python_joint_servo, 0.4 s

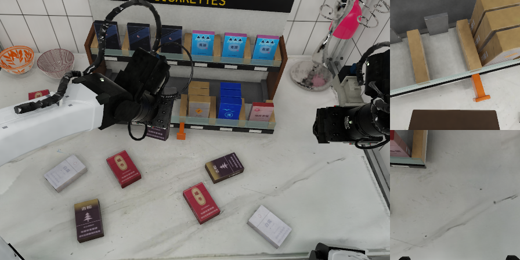R joints -8 63 65 -62 -3 -7, 263 -334 221, 50 -2 -86, -2 -100 1, 68. L joints -41 95 74 -30 -11 -18, 359 38 173, 59 -25 -77, -34 -94 5, 49. Camera -120 3 742, 59 -7 -80, -5 -100 5
right.servo_j([-0.145, 1.093, 1.140, -1.084, -0.055, -0.117])
right.gripper.move(0.068)
left.servo_j([-0.709, 1.651, 1.297, -0.529, -0.200, -0.308])
left.gripper.move(0.049)

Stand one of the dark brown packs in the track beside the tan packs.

left.servo_j([-0.710, 1.681, 1.133, 0.341, -0.533, -0.277])
left.gripper.move(0.039)
